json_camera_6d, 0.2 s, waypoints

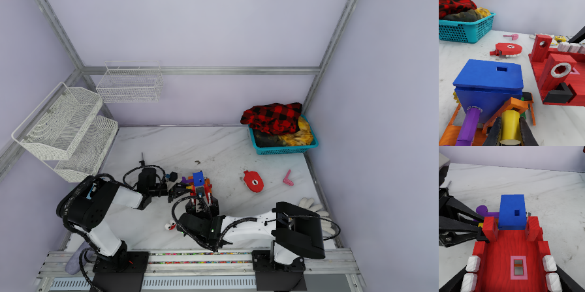R -75 222 785, -18 -40 90, 98 -16 13, 80. L -141 192 857, 95 3 32, 20 73 -65, 18. Camera 883, 1 -62 -79
{"right": {"position": [-0.075, 0.222, 0.785], "rotation": [-0.090, -0.902, -0.421, 0.979, -0.157, 0.128], "gripper": 0.080}, "left": {"position": [-0.141, 0.192, 0.857], "rotation": [0.250, -0.678, -0.691, 0.198, 0.735, -0.649], "gripper": 0.018}}

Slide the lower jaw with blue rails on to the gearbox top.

{"right": {"position": [-0.075, 0.220, 0.787], "rotation": [-0.079, -0.903, -0.423, 0.980, -0.149, 0.134], "gripper": 0.038}, "left": {"position": [-0.141, 0.192, 0.857], "rotation": [0.251, -0.677, -0.692, 0.196, 0.735, -0.649], "gripper": 0.000}}
